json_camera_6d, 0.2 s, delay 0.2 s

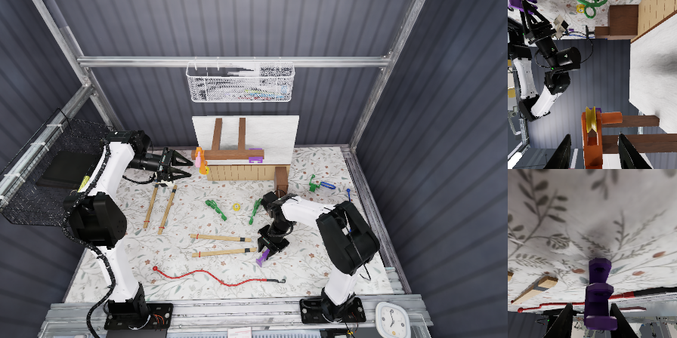R 38 305 855, -35 82 45, 71 55 -44, 32. L -216 1 784, 95 18 25, -1 -79 62, 40. Camera 891, 0 -64 -77
{"right": {"position": [0.038, 0.305, 0.855], "rotation": [0.605, -0.167, 0.779, 0.713, 0.548, -0.437], "gripper": 0.032}, "left": {"position": [-0.216, 0.001, 0.784], "rotation": [-0.307, 0.591, 0.746, -0.011, -0.786, 0.618], "gripper": 0.040}}

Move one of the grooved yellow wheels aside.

{"right": {"position": [0.047, 0.293, 0.846], "rotation": [0.610, -0.156, 0.777, 0.713, 0.536, -0.452], "gripper": 0.033}, "left": {"position": [-0.216, 0.001, 0.784], "rotation": [-0.307, 0.591, 0.746, -0.011, -0.786, 0.618], "gripper": 0.041}}
